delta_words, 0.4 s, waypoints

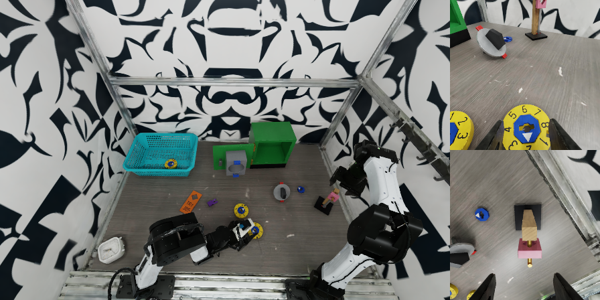R 478 682 381, 4 99 9, 77 3 -63, 60. L 124 820 262, 87 27 42, 43 0 -90, 48. Camera 873, 1 76 65, 100 -1 0

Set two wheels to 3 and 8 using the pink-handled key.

R right 4 down 41 near 3 tipnear 6 ccw 1 tipleft 3 open 1 L right 3 up 8 away 1 tipaway 1 tipright 2 close 1
